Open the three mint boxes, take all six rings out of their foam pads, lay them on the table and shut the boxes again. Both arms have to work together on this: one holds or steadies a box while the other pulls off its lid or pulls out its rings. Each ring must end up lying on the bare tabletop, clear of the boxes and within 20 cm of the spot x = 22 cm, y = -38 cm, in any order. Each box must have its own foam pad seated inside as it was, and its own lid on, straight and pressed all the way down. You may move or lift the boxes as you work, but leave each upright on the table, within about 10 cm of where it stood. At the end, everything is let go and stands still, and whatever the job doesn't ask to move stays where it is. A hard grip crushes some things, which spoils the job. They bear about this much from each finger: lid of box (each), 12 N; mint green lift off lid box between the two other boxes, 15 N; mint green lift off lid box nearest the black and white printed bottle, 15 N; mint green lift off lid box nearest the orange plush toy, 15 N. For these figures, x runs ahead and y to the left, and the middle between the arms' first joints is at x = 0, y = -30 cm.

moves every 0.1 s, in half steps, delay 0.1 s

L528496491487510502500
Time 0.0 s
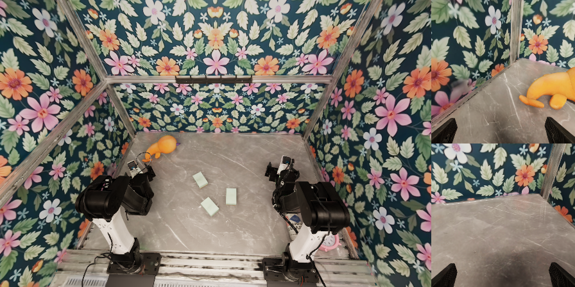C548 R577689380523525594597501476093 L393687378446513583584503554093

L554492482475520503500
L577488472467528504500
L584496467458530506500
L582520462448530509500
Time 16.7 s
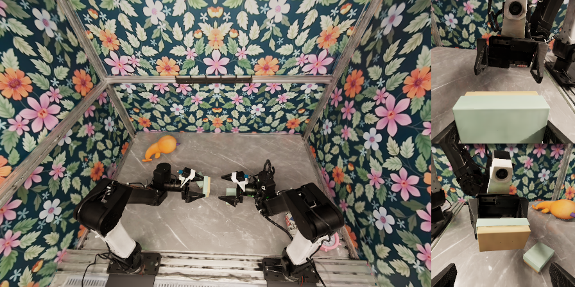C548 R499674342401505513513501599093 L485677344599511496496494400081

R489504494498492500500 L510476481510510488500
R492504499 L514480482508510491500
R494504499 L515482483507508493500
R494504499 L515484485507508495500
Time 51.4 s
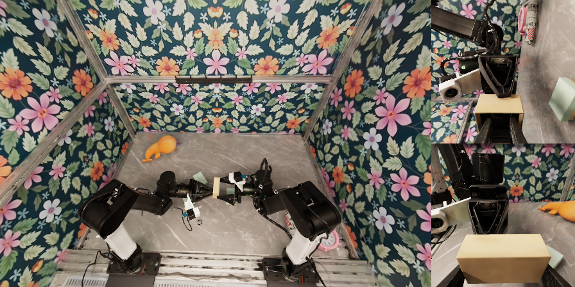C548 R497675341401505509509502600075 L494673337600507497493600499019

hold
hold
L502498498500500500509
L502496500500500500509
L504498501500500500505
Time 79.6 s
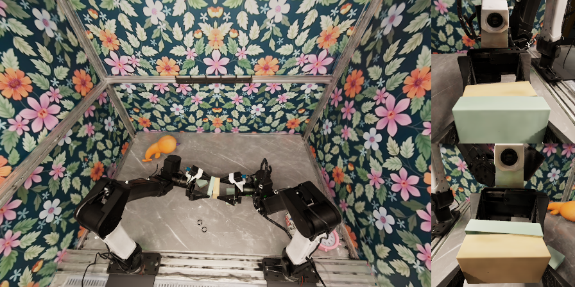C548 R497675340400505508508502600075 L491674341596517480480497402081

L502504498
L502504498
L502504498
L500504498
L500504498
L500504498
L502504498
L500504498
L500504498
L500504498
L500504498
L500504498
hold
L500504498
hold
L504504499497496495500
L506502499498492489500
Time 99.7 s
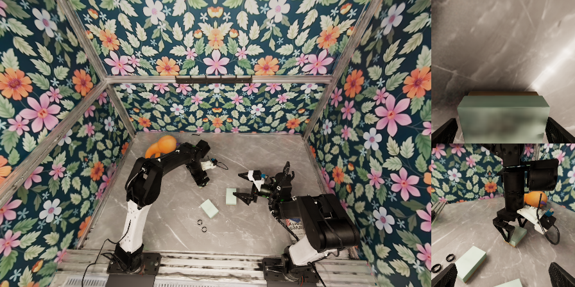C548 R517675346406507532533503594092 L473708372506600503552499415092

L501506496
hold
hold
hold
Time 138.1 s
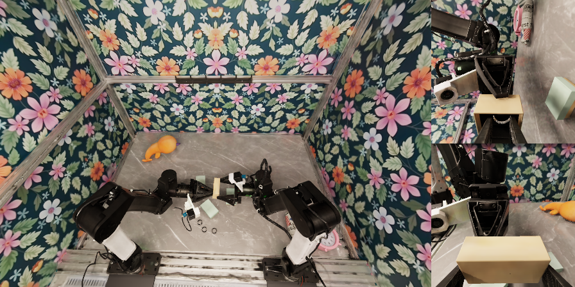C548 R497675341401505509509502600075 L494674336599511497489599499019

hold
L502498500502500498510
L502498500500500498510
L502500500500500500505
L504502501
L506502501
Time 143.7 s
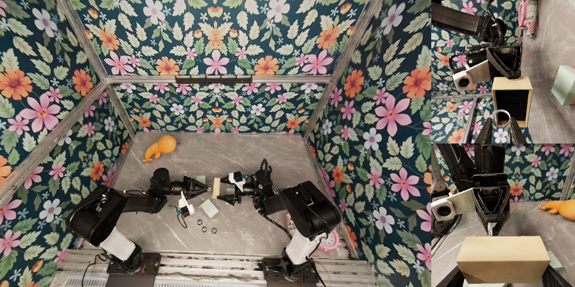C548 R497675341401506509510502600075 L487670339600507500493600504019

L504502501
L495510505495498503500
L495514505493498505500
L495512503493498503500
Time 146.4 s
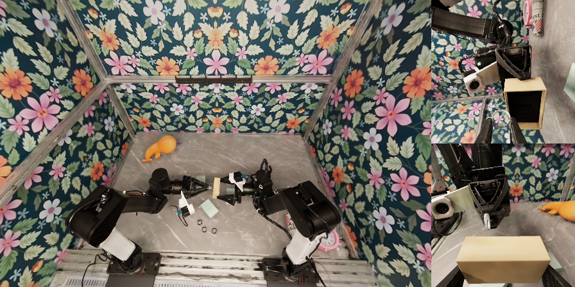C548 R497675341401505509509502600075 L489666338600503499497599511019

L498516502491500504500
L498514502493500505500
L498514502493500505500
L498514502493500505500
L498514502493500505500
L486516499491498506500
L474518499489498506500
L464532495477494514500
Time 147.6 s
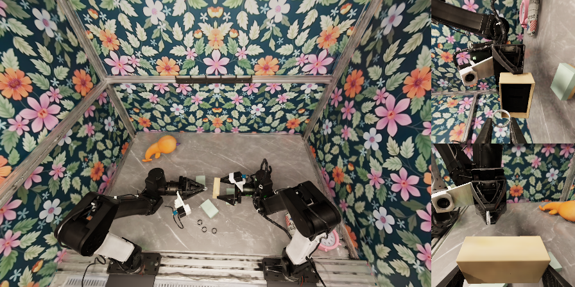C548 R497675341401505509509502600075 L483669338599511503489599496019

L464592477443486532500
L462592475441486534500
L461594470441486534500
L461590468441486534500
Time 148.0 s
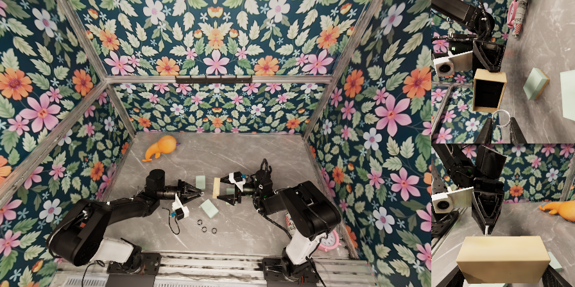C548 R497675341401505509509502600075 L479678336597524505478594473019

L461588468443486532500
L460586466443484532500
L460584466443484532500
L460580464443486532500
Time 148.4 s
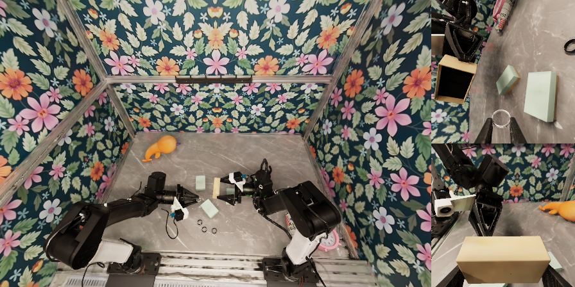C548 R497675341401505509509502600075 L475688334593537505470582451019

L460578464443486532500
L462576464442486530500
L462574466442486530500
L467572467446486527500
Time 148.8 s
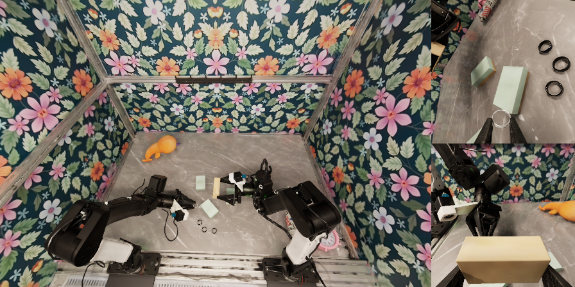C548 R497675341401505509509502600075 L470697331587550502464565433019

L475564469453488524500
L481548472464492518500
L488540475473496511500
L494536479480498507500
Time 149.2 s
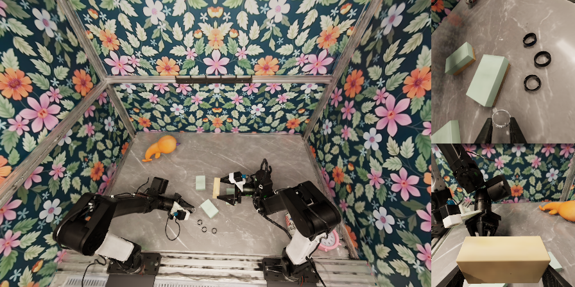C548 R497675341401505509509502600075 L468704329582557499463552423019

L498534479485498505500
L497526481487500504500
L498526477487500504500
L499530475487500504500
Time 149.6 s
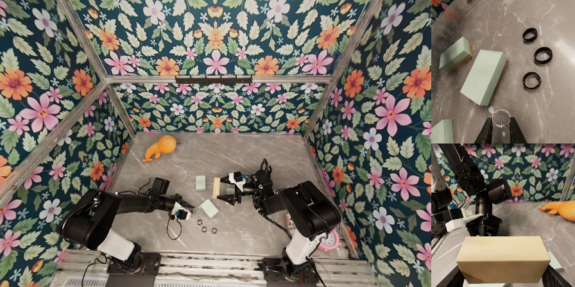C548 R497675341401505509509502600075 L468706330582557499464551422019

L499534473487500504500
L499536473487502504500
L497528475487502504500
L494522477489502504500
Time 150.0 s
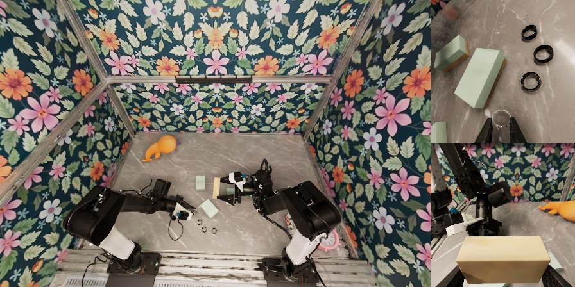C548 R497675341401505509509502600075 L469709330582557499464550421019

L492516476489500504500
L493516474487500504500
L493516472487502504500
L491518472487502504500
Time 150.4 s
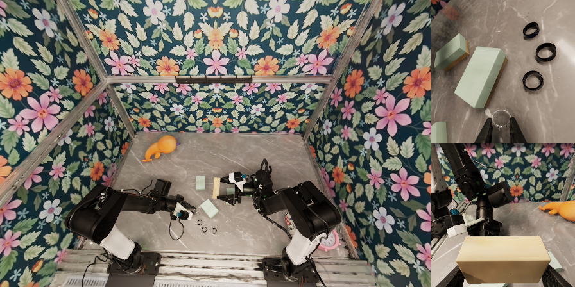C548 R497675341401505509509502600075 L470709330582557500464551422019

L491518470487502504500
L491518470487502504500
L491518470487502506500
L491518470485502505500
L491518472485502505500
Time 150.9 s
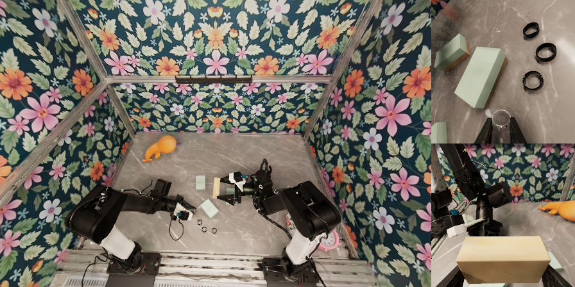C548 R497675341401505509509502600075 L470709330582557499464551422019

L491516472485502503500
L491516472485502503500
L491516472485502503500
L491516472485502503500
L491516472485502503500
L493516472487502504500
L494512477489502502500
L497506485494502501500
L498504489
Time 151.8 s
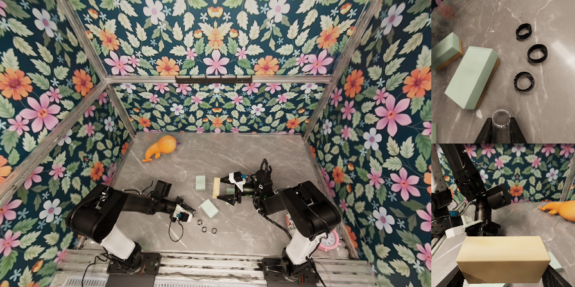C548 R497675341401505509509502600075 L469710328581558497463548420019

L498504489
L498504489
L498504489
L498504489
L498504489
L498504489
L498504489496502501516
L498504491496502501516
L497506493497500504510
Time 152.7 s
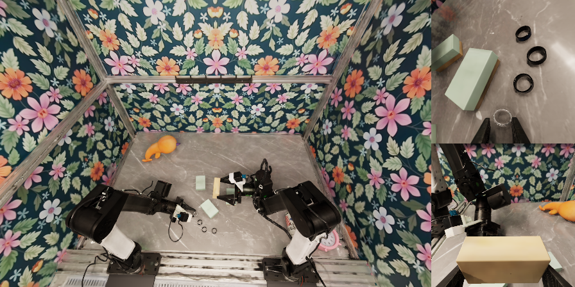C548 R497675341401505509509502600075 L470710328583556496464548420033

L493510495497498506500
L493510495497498506500
L493510495497498506500
L485500495497498506500
L474490495497498506500
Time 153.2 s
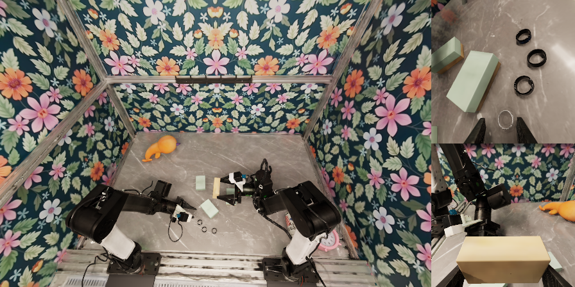C548 R497675341401505509509502600075 L470710328583556496464548420033

L468480496499500506500
L465470504
L474466528500496510500
L485464550499490518500
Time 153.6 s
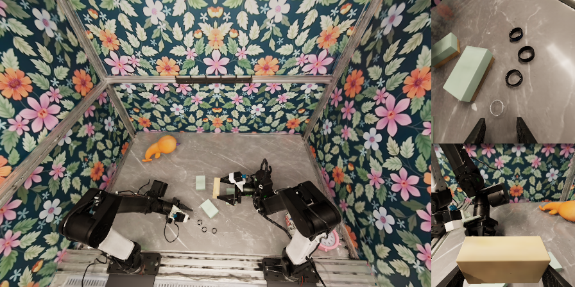C548 R497675341401505509509502600075 L464708327581559495463543418033

L493470572495482528513
L492478584491476537513
L492486588488470543508
L490494588483466546500
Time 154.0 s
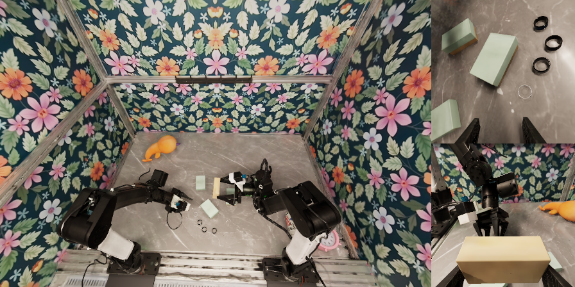C548 R497675341401505509509502600075 L464703338574567500465539415046

L490498584481464547515
L490496584481464547515
L498494577483462548508
L500494565483462548500
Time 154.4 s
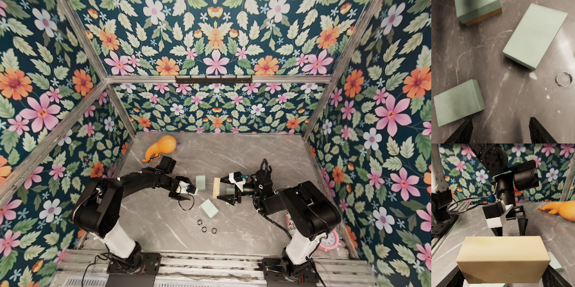C548 R497675341401505509509502600075 L465701353557582503471524407060

L504494554483462550515
L505494548483462550515
L508490546485460550526
L508490542485460548518
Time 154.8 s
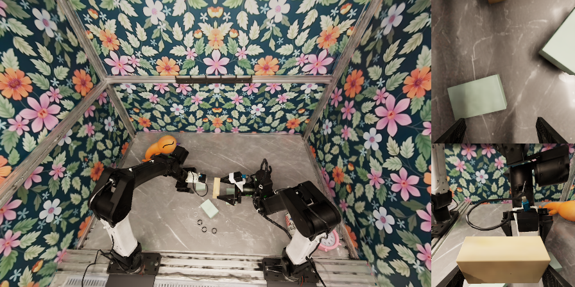C548 R497675341401505509509502600075 L469701360540591503480512403078

L507490538487460548510
L504490533487462546500
L496492522491470539500
L491500515492474533500
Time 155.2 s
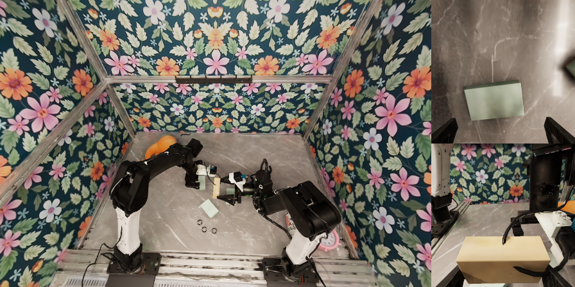C548 R497675341401505509509502600075 L475700367519598501494502400092

L488506510493478527500
L492508513496482522500
L494508511499488516500
L494506511502492511500
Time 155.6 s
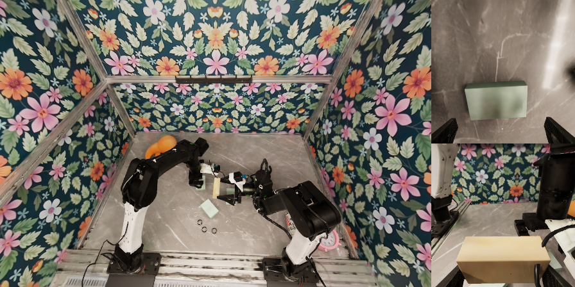C548 R497675341401505509509502600075 L474702367510599497501497400092

L496506511505494507500
L499508514507496505500
L499508514507498505500
L499508514507498503500
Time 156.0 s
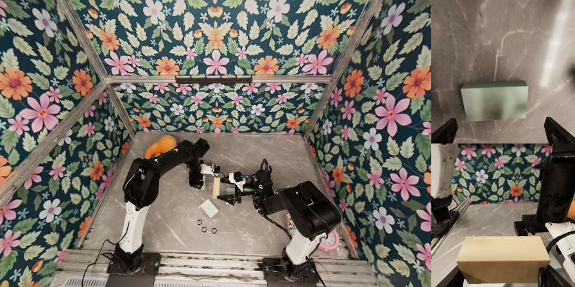C548 R497675341401505509509502600075 L474703367508600496503496400092

L500508512506498503500
L500506512506498503500
L500502512506498503500
L500502512506498503500
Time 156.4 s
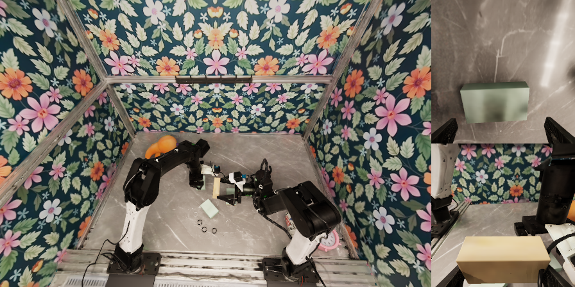C548 R497675341401505509509502600075 L473704367508600496503496400092

L500502512506498503500
L500502512506498503500
L500502512506498503500
L500502512506498503500
L500500510
L502496509
L503496507
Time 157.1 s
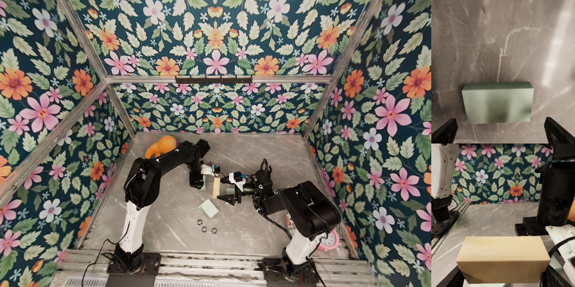C548 R497675341401505509509502600075 L473705368506600497504497400092

L503496505
L503496505
L503496505
L503496505
L503496505
L503496505
L503496505
L503496505
L503496505
L503496505
L501496504
hold
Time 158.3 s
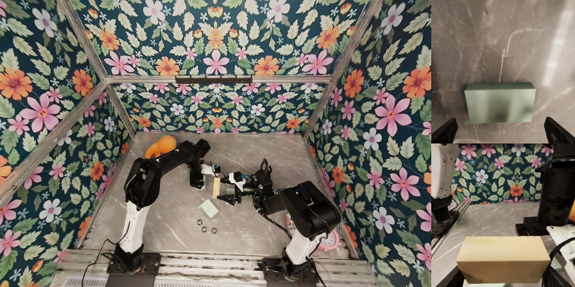C548 R497675341401505509509502600075 L473704369506600498504498400092

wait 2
L500508500500498500500
L502516500500496500500
L500524498
L499530496
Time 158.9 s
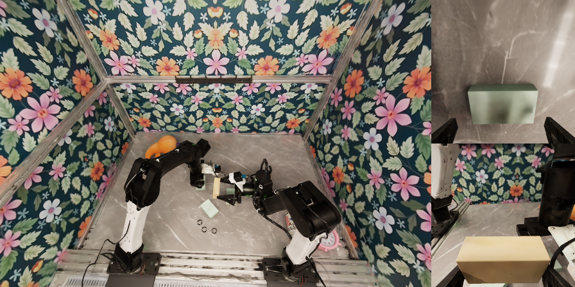C548 R497675341401505509509502600075 L474705369507600499505499400092

L497532493
L496532491
L496528491
L496526491
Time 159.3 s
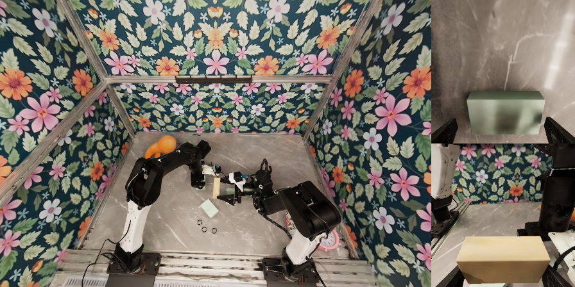C548 R497675341401505509509502600075 L474708370507600500506499400092

L496526491
L494526491
L494522489
L494516489
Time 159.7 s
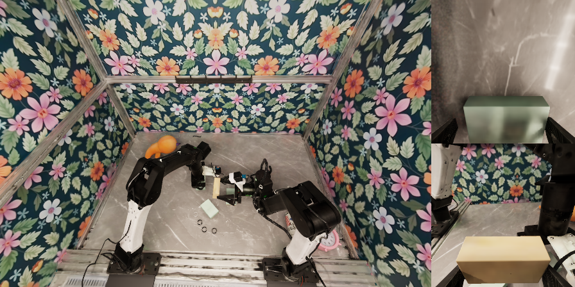C548 R497675341401505509509502600075 L474710370507600500506500400092

L494512489
L494512489
L492512488
L492512488
L492512488
L492512488
L492512488
L492512488
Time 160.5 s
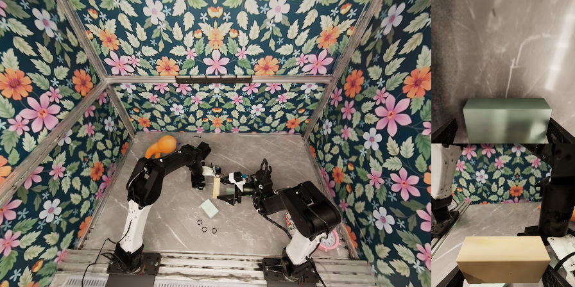C548 R497675341401505509509502600075 L474711370507600500506500400092

L494510489
L497506493
hold
hold
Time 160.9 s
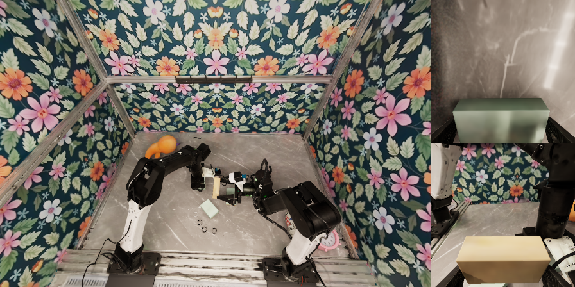C548 R497675341401505509509502600075 L474712369506600499506498400092

hold
L500500498500500500487
L500500498500500500487
L500500498500500500492
hold
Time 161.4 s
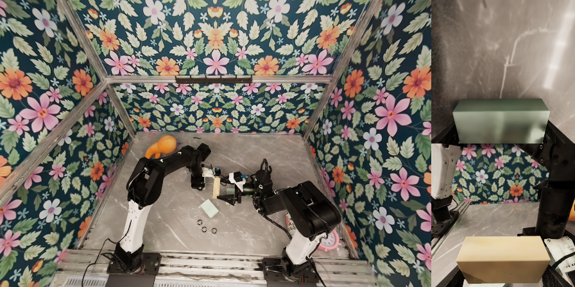C548 R497675341401505509509502600075 L474712369506600499506498400081

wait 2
L498476500
L498452500
L499432496500500498500
L501412494501500494500
L507408487500502478500
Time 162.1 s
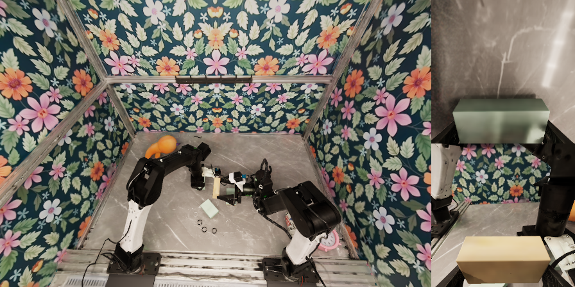C548 R497675341401505509509502600075 L473709368505600497506497400081

L510404481501504462500
L513410474499508449500
L513420472497510442500
L521428475498512436500
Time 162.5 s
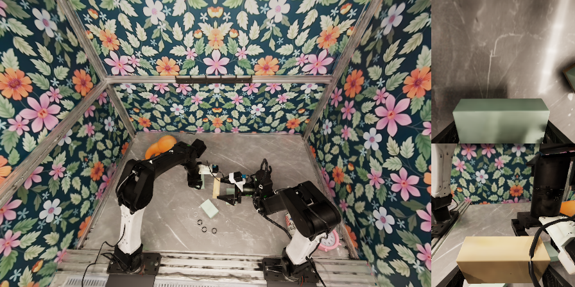C548 R497675341401505509509502600075 L473699363521598495505494400081

L527428475500514435500
L531424473503514431500
L533418476505514430500
L533414478505514430500
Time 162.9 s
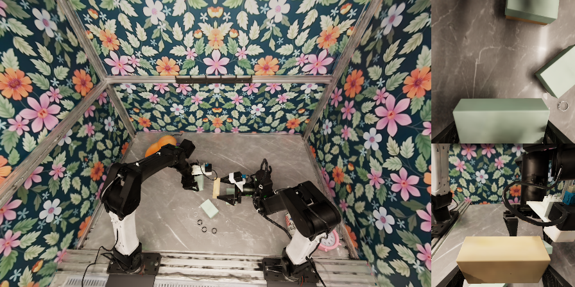C548 R497675341401505509509502600075 L473694357545589490501488401081

L533414478505514430500
L531414477505514430500
L529412473505514428500
L528410473507514428500
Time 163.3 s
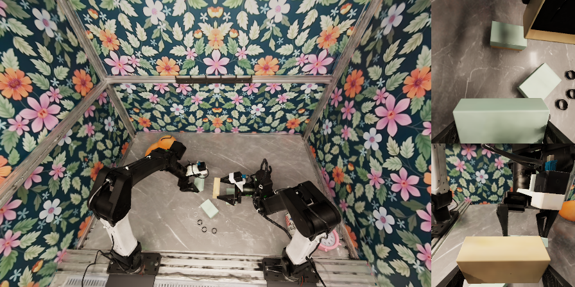C548 R497675341401505509509502600075 L476688353567573486495486401081

L526408472507514428500
L523404474509514428500
L521404473510512427500
L521406475510512427500
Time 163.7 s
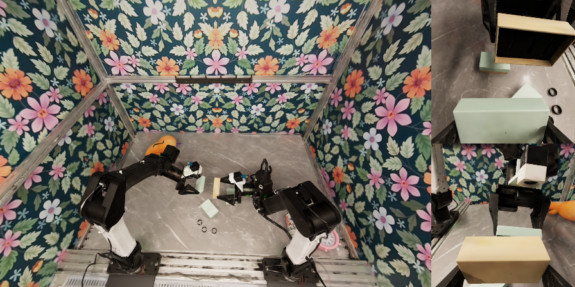C548 R497675341401505509509502600075 L478682348584552483489486402081

L523406476508512426500
L529414485509510441500
L528424491510508455500
L529430497512506468500
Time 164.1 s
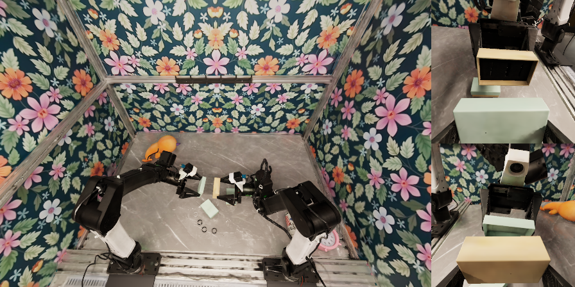C548 R497675341401505509509502600075 L480677344593531482485488402081

L527440499511506476500
L525450499510506481500
L522456500509506483500
L521460498509504485500
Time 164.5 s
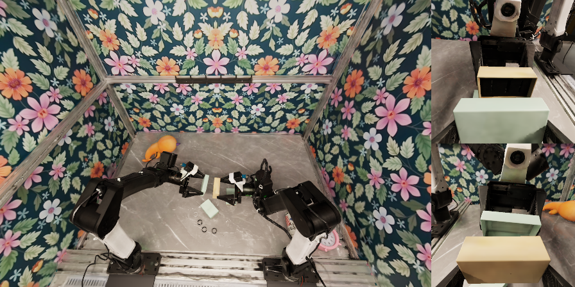C548 R497675341401505509509502600075 L485674344595525482484490402081

L517464497508504487500
L511466498508504489500
L506464501510504490500
L502468500510504492500
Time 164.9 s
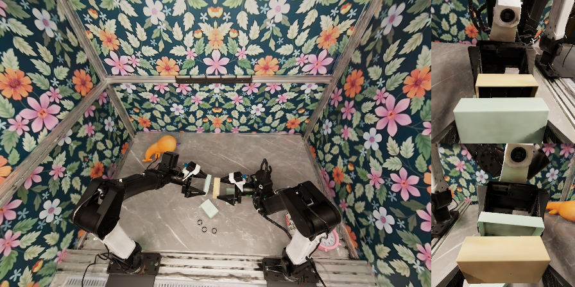C548 R497675341401505509509502600075 L487673344595523481483490402081

L502468500510504492500
L502468498510504492500
L502468498510504492500
L502468498510504492500
L502468500512504492500
L502468500512504492500
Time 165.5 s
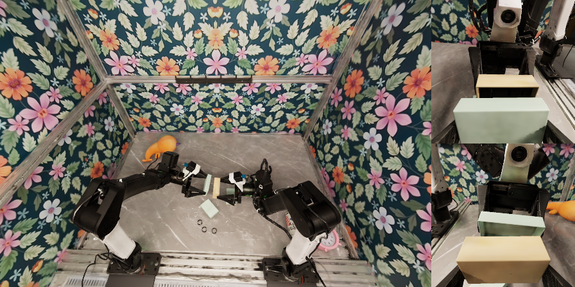C548 R497675341401505509509502600075 L487673344595523481483489402081

L502470500510504492500
L502472500510504492500
L502472500510504492500
L502472498510504492500
L500472498509504494500
L500474498507504493500
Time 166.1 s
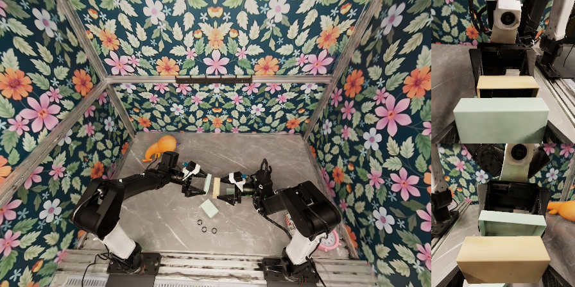C548 R497675341401505509509502600075 L487673344596523482483491402081

L500474498507504493500
L500474498507504493500
L500474498507504493500
L500474498507504493500
L500474498507504493500
L500474498507504493500
L500476498507504493500
L500480500505504495500
L502486502505502497500
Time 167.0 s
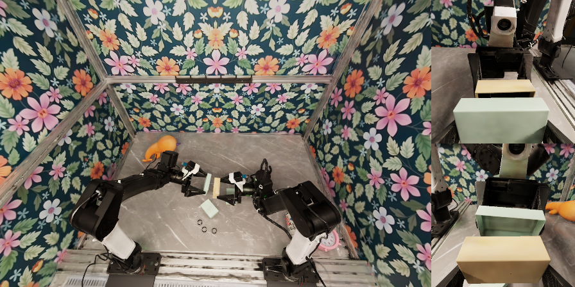C548 R497675341401505509509502600075 L487671344596521481482492402081

L502492502
L502494502
L500494502
L506496501
L510500502
L514502501
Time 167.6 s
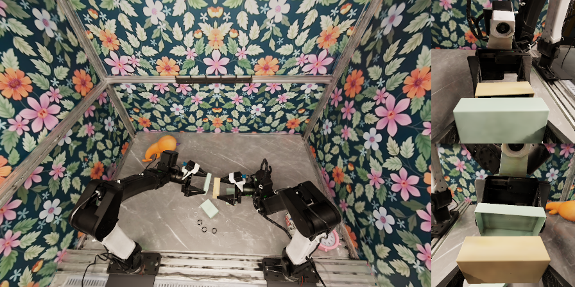C548 R497675341401505509509502600075 L487670343596521480481494402081

L516506501504500501500
L516510501
L516516503
L515520505
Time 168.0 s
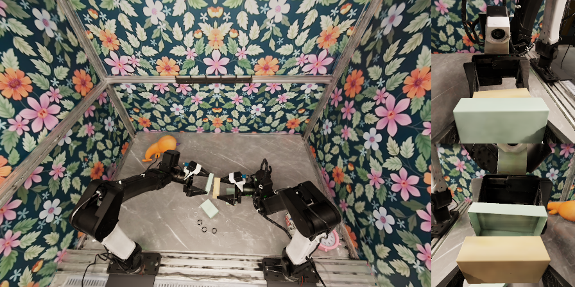C548 R497675341401505509509502600075 L490669342596519478478497402081

L515524507499496506500
L511530504499496508500
L507534505497494507500
L503534505497494507500
